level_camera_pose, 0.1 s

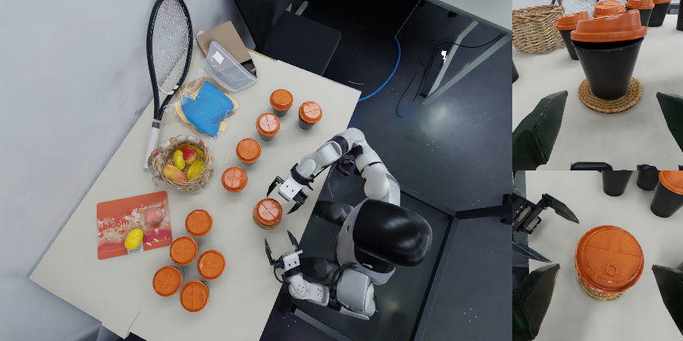R 77 812 112, -52 60 -60, -75 1 66, 81. L 77 888 8, -37 16 92, 93 10 36, 78. Camera 955, 0 96 27, 100 0 0
R519703278448560440425501566081 L519722252463516592593510536078

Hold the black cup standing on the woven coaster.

R519702279447560440426501567082 L519724253464517592593502536078
